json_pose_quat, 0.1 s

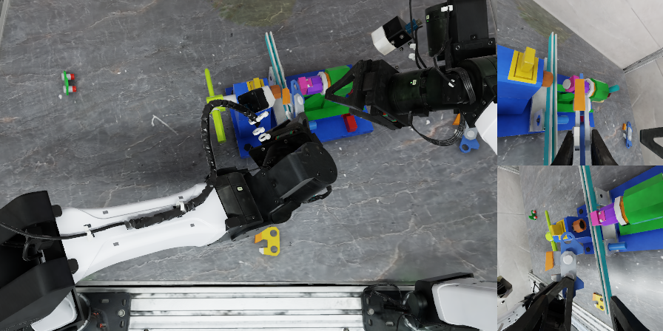R 310 -152 218, 25 65 -72, -4 -74 -68, 60. L 293 -82 174, 85 -28 -44, 7 -78 62, 18. Camera 3 6 815, 32 -1 -95, -1 -100 1
{"right": {"position": [0.310, -0.152, 0.218], "rotation": [0.357, -0.925, 0.062, -0.111], "gripper": 0.060}, "left": {"position": [0.293, -0.082, 0.174], "rotation": [0.269, 0.828, 0.188, 0.454], "gripper": 0.018}}

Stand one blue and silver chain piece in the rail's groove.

{"right": {"position": [0.297, -0.199, 0.234], "rotation": [0.286, -0.948, 0.044, -0.131]}, "left": {"position": [0.298, -0.080, 0.172], "rotation": [0.193, 0.844, 0.165, 0.472], "gripper": 0.000}}
